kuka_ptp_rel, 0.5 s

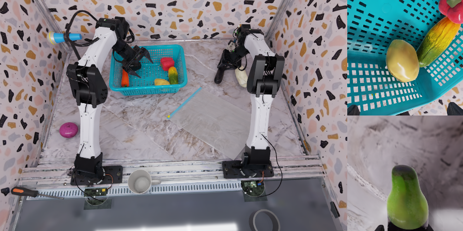R joints -4 142 125 -65 -23 9, 516 -275 36, 15 39 -91, -15 -90 -41, 32. L joints -14 137 136 -86 34 -47, 437 109 135, -8 -56 -82, 57 -70 42, 83. Camera -187 8 842, 47 -2 -88, -4 -100 0

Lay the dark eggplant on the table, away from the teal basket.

R: PTP_REL {A1 -0.30, A2 -0.09, A3 -0.32, A4 0.24, A5 -0.11, A6 -0.36}
R: GRIP(21.5)
L: PTP_REL {A1 -0.02, A2 0.29, A3 0.30, A4 -0.27, A5 0.12, A6 -0.07}
L: GRIP(82.5)
